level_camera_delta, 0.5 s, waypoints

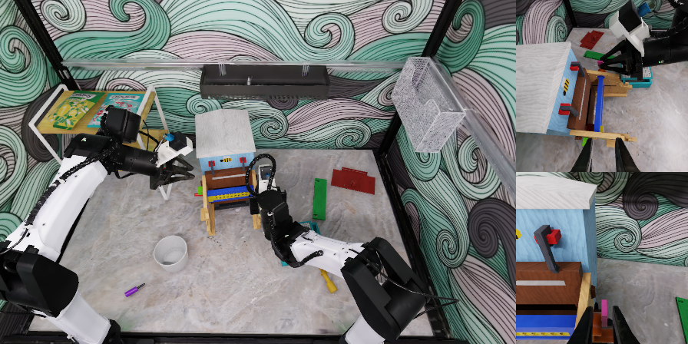R 11 676 530, -16 21 97, 99 -1 16, 18. L -177 568 481, 78 59 23, 20 12 -97, 21. Camera 885, 0 76 65, 100 0 0

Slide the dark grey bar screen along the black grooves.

R505495476500500499501 L500500500500500500499
